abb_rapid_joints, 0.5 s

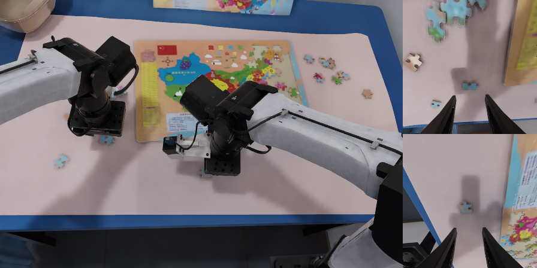R joints 43 103 72 -59 1 -42, 236 -124 57, 1 -1 -100, 99 -10 1, 45. L joints -34 118 88 -60 1 -30, 314 120 39, -1 -1 -100, -9 -100 1, 51. Camera 15 0 700, 41 -13 -90, -5 -99 12
T_ROB_R: MoveAbsJ [42.6,102.9,71.5,-58.8,0.8,-41.6], vmax, fine, tool0;
T_ROB_R: g_MoveTo 45.3;
T_ROB_L: MoveAbsJ [-34.5,117.7,87.7,-60.5,0.8,-30.0], vmax, fine, tool0;
T_ROB_L: g_MoveTo 50.7;

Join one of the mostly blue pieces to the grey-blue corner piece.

T_ROB_R: MoveAbsJ [27.3,96.2,65.2,-59.4,0.4,-33.5], vmax, fine, tool0;
T_ROB_R: g_MoveTo 45.1;
T_ROB_L: MoveAbsJ [-34.5,117.8,87.8,-60.5,0.8,-30.2], vmax, fine, tool0;
T_ROB_L: g_MoveTo 50.0;
